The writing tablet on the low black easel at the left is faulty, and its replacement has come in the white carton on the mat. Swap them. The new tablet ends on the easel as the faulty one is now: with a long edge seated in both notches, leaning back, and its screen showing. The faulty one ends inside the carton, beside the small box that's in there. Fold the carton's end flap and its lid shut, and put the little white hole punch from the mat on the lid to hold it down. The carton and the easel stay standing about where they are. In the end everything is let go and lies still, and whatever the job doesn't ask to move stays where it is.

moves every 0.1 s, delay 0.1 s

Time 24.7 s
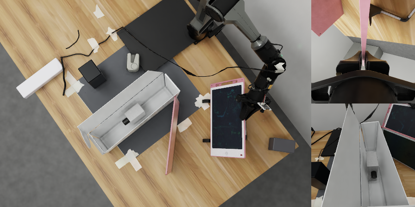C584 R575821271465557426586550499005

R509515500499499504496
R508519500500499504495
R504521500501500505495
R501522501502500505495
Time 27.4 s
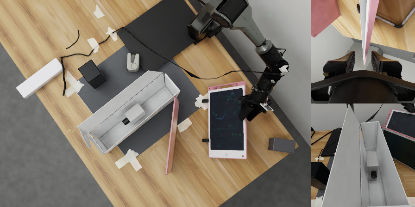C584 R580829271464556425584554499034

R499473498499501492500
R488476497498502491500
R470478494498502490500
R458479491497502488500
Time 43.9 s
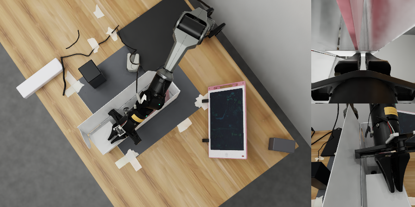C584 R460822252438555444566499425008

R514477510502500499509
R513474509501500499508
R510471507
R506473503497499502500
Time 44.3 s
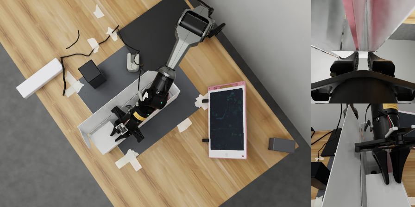C584 R463822255439561449565501424018

R504473500495499503500
R503473498494499503500
R503473498494499503500
R502473499494499504500
R502473499494499504500
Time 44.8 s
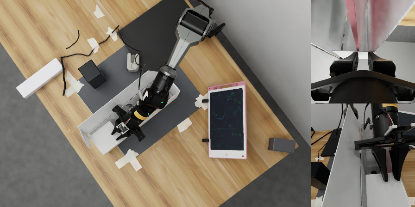C584 R464821256440562449565501424019

R502478498495499503500
R501486498497499502500
R500492498
R500496498
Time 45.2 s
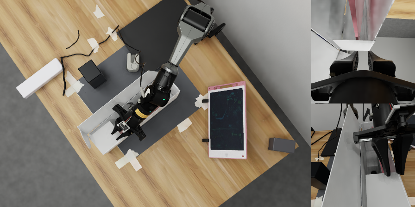C584 R465816256439559447565500424019

R500498499
hold
hold
hold
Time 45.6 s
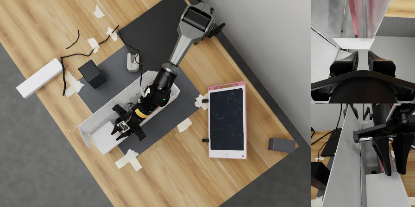C584 R465815256439558446566499425019

hold
R504493503501499500513
R508485506502499499513
R515475512503499497527
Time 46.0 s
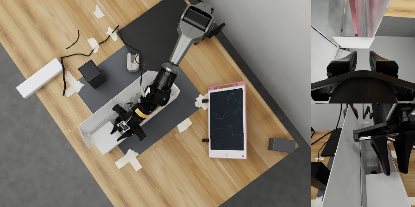C584 R465813256439557446566500425028

R520469517504500495521
R523468524505500494531
R525469529505500494521
R525476539505500495528
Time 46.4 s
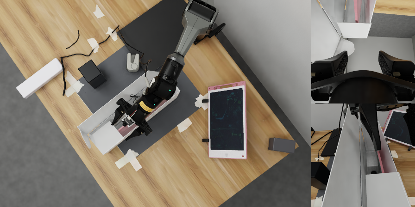C584 R470803260441560446567500426061

R526481546504500496519
R520489547503500497518
R513498545503500497510
R500507539504500497506
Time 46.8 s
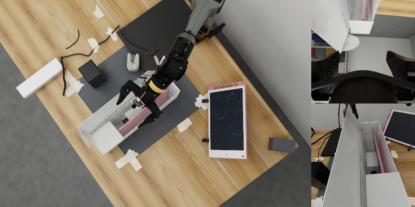C584 R478791274442561446568499427095

R489512536504501497500
R488520526503501497500
R491525517502500497500
R498531504
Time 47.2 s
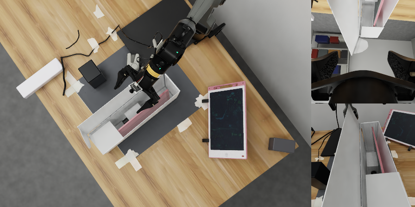C584 R476793285442563448568500426098

R503536497
R511531487
R516523480
R523517471
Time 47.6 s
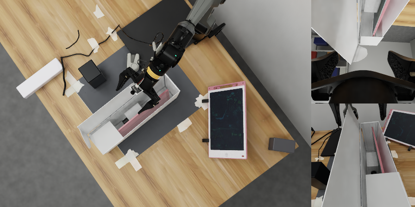C584 R478800284443563447568500427098

R526519465
R527528464502502498500
R525533466503502498500
R518539475503503498500
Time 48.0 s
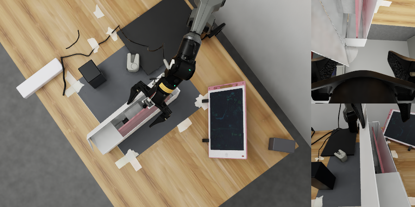C584 R487804272444562445569498428098

R512543483503502498500
R506546491503502499500
R504548494503501499500
R502542496503501499500
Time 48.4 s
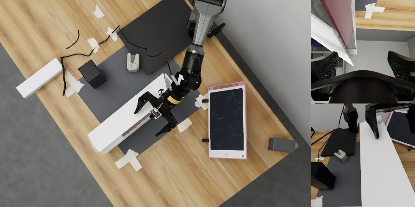C584 R491814266443562446568498427098

R501535498503501499500
R500525500503501499500
R500518501503501499500
R500509502504500499500
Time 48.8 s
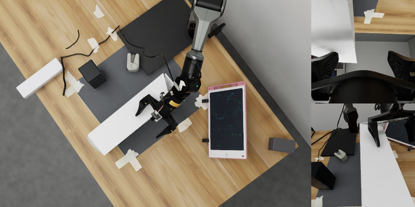C584 R492821265443562446567497426098

R501503504504500499500
R501495505504500500500
R500488506503502499500
R500486506502502499500
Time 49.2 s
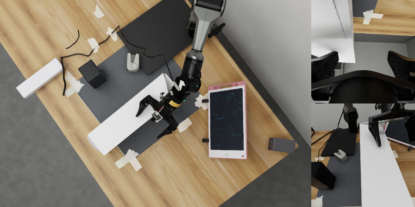C584 R492820265444563445569498428098

R500490506502502499500
R500497506503502499500
R500501505502502499500
R499503504502502499500
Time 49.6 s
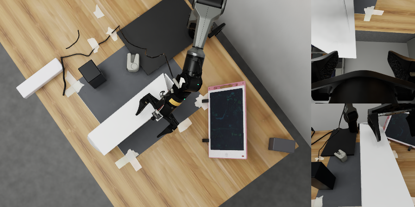C584 R492816265444563446569499427098

R499504504
R499504504
R499504504
R499504503
R500503502
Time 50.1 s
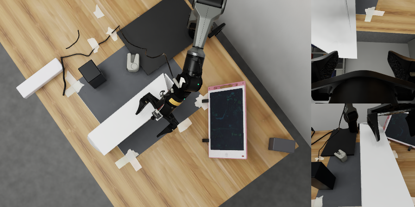C584 R492816266444563447568499427098

R500502501
hold
hold
hold
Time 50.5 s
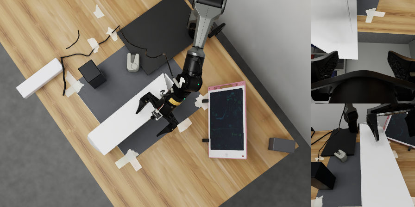C584 R492816266443564448567499426098

R500501508501498499500
R500500516502497499500
R501500534504494498495
R500499547505491497495
R501499556506489497493
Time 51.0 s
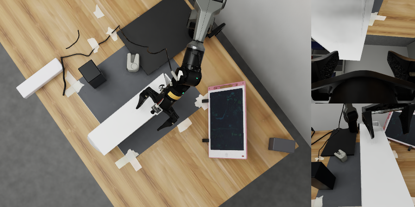C584 R493816274446567448570500428096

R502498560506487497495
R502499560506487497493
R502500560506487497495
R503502560507487496493
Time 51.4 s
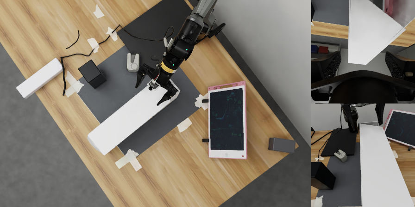C584 R492814294456572447578501437087

R504502561507487496495
R505507556508486496494
R505511551508485496500
R503522541509484496495
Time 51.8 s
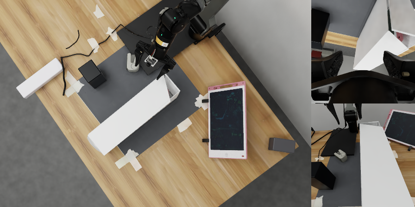C584 R492813312464577448584502445081

R502531534510483496500
R500545523512481496500
R497556516513480495500
R495564511514480494500
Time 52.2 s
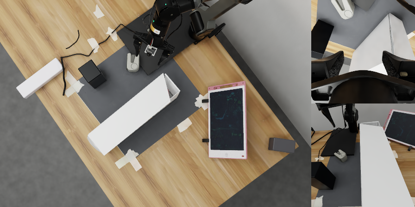C584 R493820325475583451592506462076

R494566510514481495500
R492558509513484497500
R493551509512486498500
R495537506509489499500
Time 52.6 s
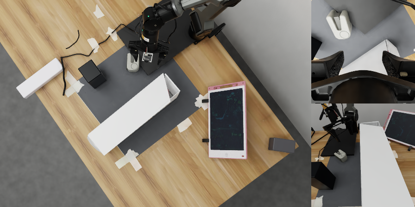C584 R491841328493592461599502485076

R497528505507492499500
R499518504504495500500
R500512504503498500500
R501509503
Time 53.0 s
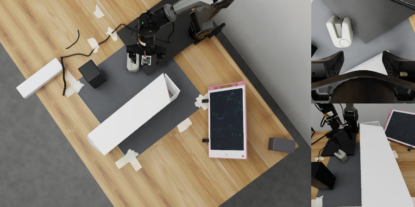C584 R490848328496594466600502493076

R501508503
R501507503
R501507503
R501506502
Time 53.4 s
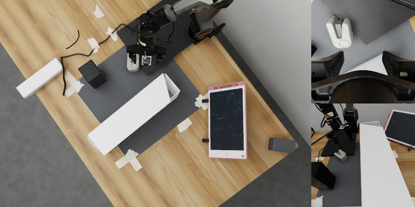C584 R490849329496594467600502494076

R501504501
R500502501
hold
hold
